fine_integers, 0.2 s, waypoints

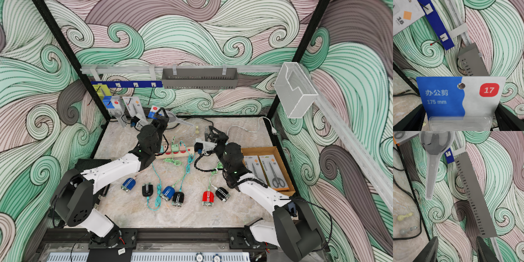R 381 -119 289, 90 43 4, 12 -33 94, 46. L 458 115 316, 100 1 2, -1 -46 89, 84. Camera -108 -69 883, 64 1 -77, 0 -100 -1
38081,-11923,28914,12602,13802,18063,4599,45814,11505,31615,15359,9434,15771,8389

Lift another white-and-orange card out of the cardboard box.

37392,-14759,25985,15116,14698,16477,4612,46055,14441,32133,16691,8000,16626,7859
